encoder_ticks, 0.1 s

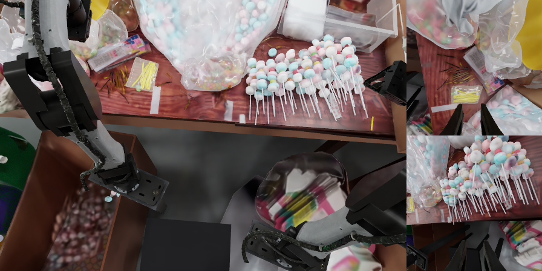R joints -15 104 105 -77 -32 -16, 391 -244 241, 34 46 -82, 16 -89 -43, 22. L joints 37 96 94 -75 -7 -73, 267 454 210, 11 24 -97, 93 32 19, 22. Camera -65 -25 814, 32 14 -94, 40 -92 0
1873,3231,3247,1169,1681,1870,22,2466,3135,3119,1194,1969,1219,22

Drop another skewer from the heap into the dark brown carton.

1873,3231,3247,1169,1681,1871,22,2283,3249,3234,1167,1975,1259,22
